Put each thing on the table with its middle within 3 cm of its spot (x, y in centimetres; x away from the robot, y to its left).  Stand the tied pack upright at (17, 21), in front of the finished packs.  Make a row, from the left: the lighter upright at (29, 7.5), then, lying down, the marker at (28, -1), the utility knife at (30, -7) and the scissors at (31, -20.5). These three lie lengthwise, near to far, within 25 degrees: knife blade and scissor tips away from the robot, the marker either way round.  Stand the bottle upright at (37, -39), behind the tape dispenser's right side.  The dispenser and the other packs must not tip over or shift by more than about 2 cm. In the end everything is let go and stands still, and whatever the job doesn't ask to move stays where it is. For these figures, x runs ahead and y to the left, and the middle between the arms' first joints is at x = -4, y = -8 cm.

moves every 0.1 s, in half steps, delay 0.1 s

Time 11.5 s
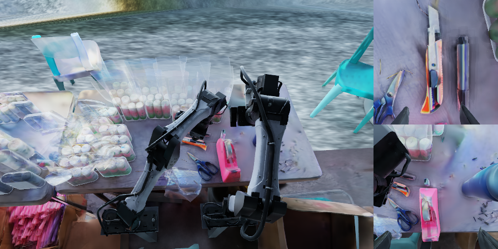C558 R552664359499588547600500503092 L510718374479598505530502595053

hold
hold
hold
L497520501
L495542502500498500500
L485566499
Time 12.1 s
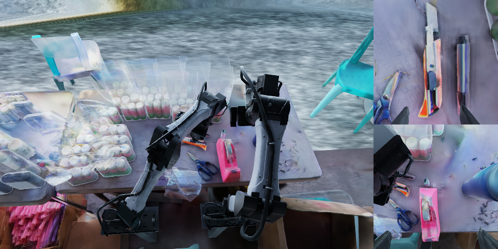C558 R552664359499588547600500503092 L510723375478597505530502595053

L480572502
L479554499
L480530502
L485502507
L485498506
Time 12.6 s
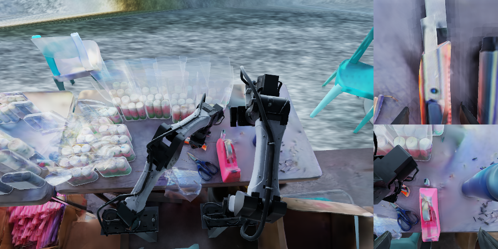C558 R552664359499588547600500503092 L509737374478597505530502595053

L485496506
L485496506
L485496506
L485496506
L488496504
L491496501
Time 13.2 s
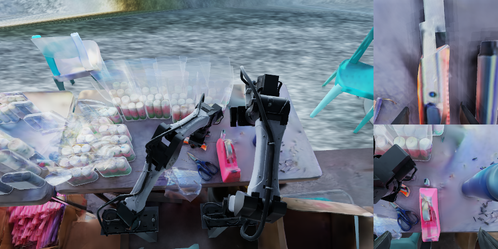C558 R552664359499588547600500503092 L508737374478597505529502596053

L498498499
hold
hold
hold
hold
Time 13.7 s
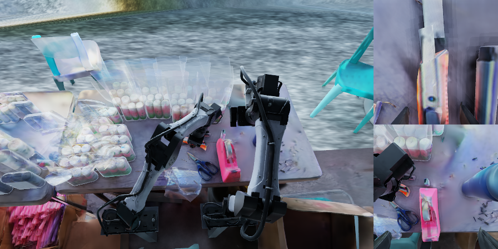C558 R552664359499588547600500503092 L507737375478597505529502596053

L500498500501500498460
L500498500501500498460
L503498497499500497466
L503496497499500497466
L503496497499500497466
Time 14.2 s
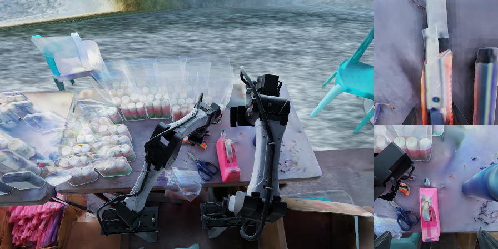C558 R552664359499588547600500503092 L507737375478597506529501596035

L506468502501500496490
L509438505
L495412502506522496490
L491396514514544490490
L468416508511576491490
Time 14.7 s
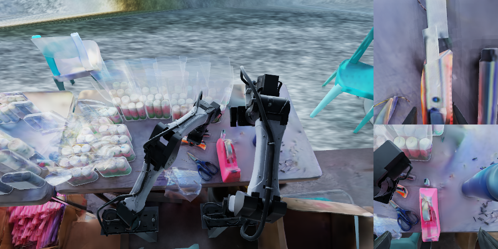C558 R552664359499588547600500503092 L505730373478598504536504593035

L450442504510600495490
L439470498508616501490
L433482492504626508490
L437490491503630510490
L441494492504630508490
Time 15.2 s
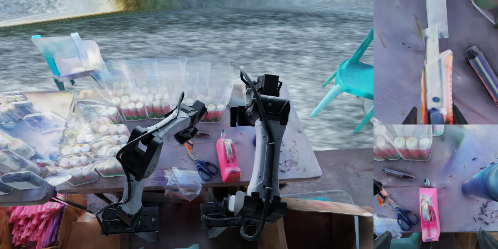C558 R552664359499588547600500503092 L494725371489598516581499559035

L460524494502606505490
L478548497501582504490
L496554499499552504490
L503546499497530503490
L506526506499516502490
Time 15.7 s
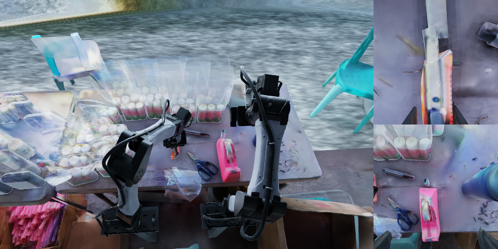C558 R552664359499588547600500503092 L486733369498598519600500510035

L504518506499508502490
L504510506
L505506510
L505506510
L505506510
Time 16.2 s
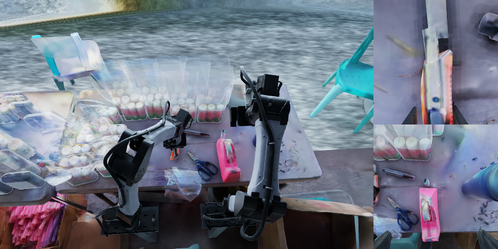C558 R552664359499588547600500503092 L486736369498598519600501505035

L506502508
L504500508
L504500508
L504500508
L504498506
L502496505
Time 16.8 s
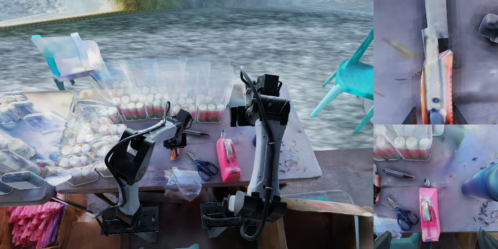C558 R552664359499588547600500503092 L486737369498598518600501505035

L502496505
L502496505
L503496503
L501496503
L501496503
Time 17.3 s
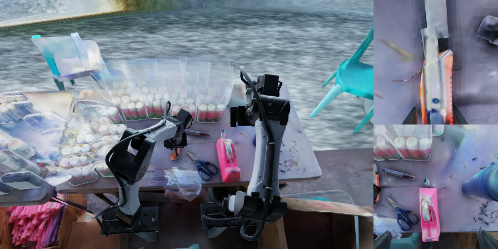C558 R552664359499588547600500503092 L486736370498598519600501505035

L501496503
L501496503
L501496503
L501496503
L501496503
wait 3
L500498500500500500516
L500498500500500500516
L500498500500500500514
hold
hold
